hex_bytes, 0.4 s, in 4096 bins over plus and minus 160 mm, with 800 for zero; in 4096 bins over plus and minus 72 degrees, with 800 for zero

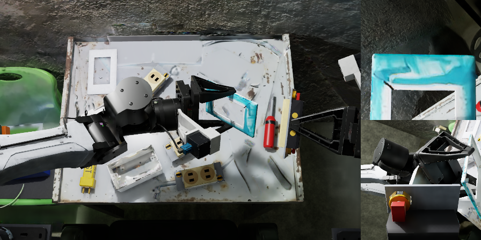R 161 559 175, -93 29 23, 35 89 30, 39. L 63 664 240, 97 16 16, -3 79 -61, 71. Camera 1504, -3 95 31, 100 3 0

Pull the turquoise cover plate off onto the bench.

80280A804800800800B4A4FA7E49077F75C95944EB
